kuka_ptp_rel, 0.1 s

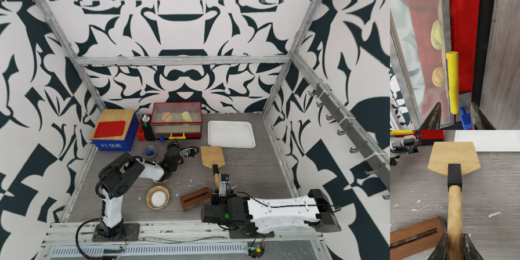R joints 86 54 38 -63 49 82, 137 -162 133, 76 6 -65, 2 -100 -7, 19. L joints -42 116 51 47 -39 80, 432 53 90, 97 -4 -24, -24 3 -97, 36. Camera -120 -47 884, 63 -1 -78, -2 -100 0

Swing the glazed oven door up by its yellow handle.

R: PTP_REL {A1 0.00, A2 0.09, A3 0.00, A4 0.00, A5 0.01, A6 0.03}
R: GRIP(0.0)
L: PTP_REL {A1 -0.07, A2 0.10, A3 0.07, A4 -0.13, A5 -0.36, A6 0.04}
L: GRIP(36.1)
